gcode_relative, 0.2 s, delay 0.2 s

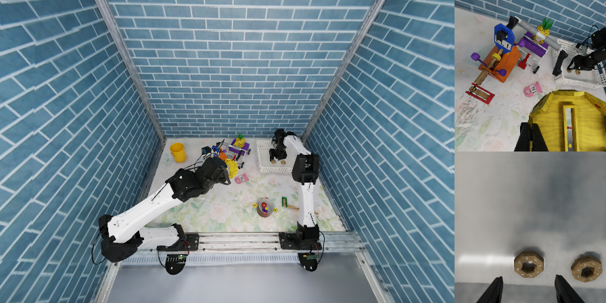R 499 -277 38, 9 1 -100, 4 -100 -1, 55. L 230 102 310, 74 -26 -62, -2 -93 37, 4. Camera -138 74 864, 65 -1 -76, -1 -100 1

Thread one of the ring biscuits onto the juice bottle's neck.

T1 G91 G1 X0.2 Y0.1 Z-4.5 A0.0 B0.0 C0.0 S56.3
T2 G91 G1 X0.0 Y0.0 Z0.0 A0.0 B0.0 C0.0 S0.0
